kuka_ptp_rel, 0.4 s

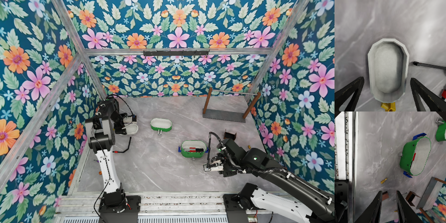R joints 43 51 45 -62 1 -58, 144 -175 141, 27 23 -93, 94 16 31, 30. L joints 11 132 106 -65 15 97, 439 345 37, 3 -26 -97, -100 -8 -1, 93. Camera -114 71 888, 63 0 -78, -2 -100 -1

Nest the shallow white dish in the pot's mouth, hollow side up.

R: GRIP(29.8)
L: PTP_REL {A1 -0.11, A2 -0.08, A3 -0.15, A4 0.06, A5 0.00, A6 -0.10}
L: GRIP(93.6)
